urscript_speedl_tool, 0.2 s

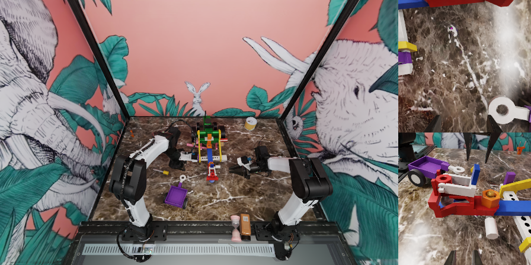R 184 793 390, -97 26 -2, -3 -3 100, 14. L -68 787 412, 40 91 -9, -12 -4 -99, 42. Camera 880, 1 77 63, 100 -2 0

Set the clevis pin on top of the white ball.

speedl(in_tool([0.000, 0.000, 0.000, 0.00, 0.00, 0.00]), a=5) # right
rq_move(216) # right
speedl(in_tool([-0.123, 0.014, 0.007, -0.02, -0.35, 0.18]), a=5) # left
rq_move(137) # left
